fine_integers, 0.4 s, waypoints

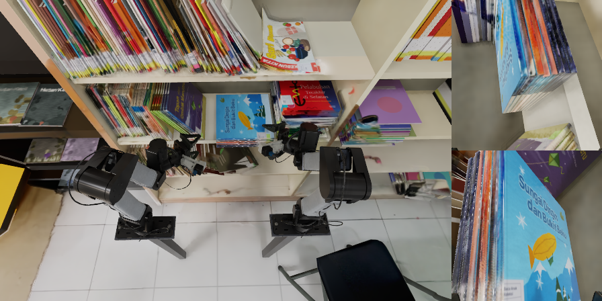R 324 -169 94, 59 75 -31, 52 -5 85, 91. L 297 98 81, 64 -71 -29, -23 18 -96, 92. Camera -199 -5 896, 50 -1 -87, -2 -100 0
32359,-16878,9375,12972,20738,17701,9119,29696,9758,8068,-8615,20713,-15760,9220

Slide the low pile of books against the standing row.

32196,-21827,3789,7772,20672,17058,9196,32780,3601,3925,-7289,20349,-16567,9220
